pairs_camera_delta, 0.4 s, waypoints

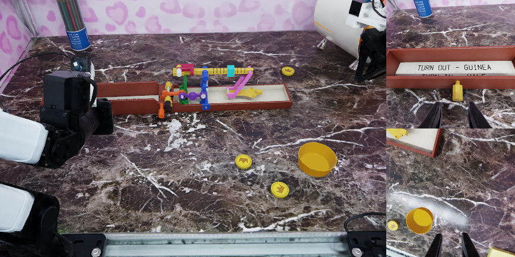R 328 -102 607, -15 51 85, 95 -17 27, 21. L -212 -44 697, -5 -30 95, 100 -3 5, 32. Camera 540, -2 -70 -72

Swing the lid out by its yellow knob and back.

R: position x=+27 y=-3 z=-23 rotation rx=-1.1 ry=+11.1 rz=+5.2 grip=-1 | L: position x=+2 y=+5 z=+0 rotation rx=-1.0 ry=+1.8 rz=-1.0 grip=+1
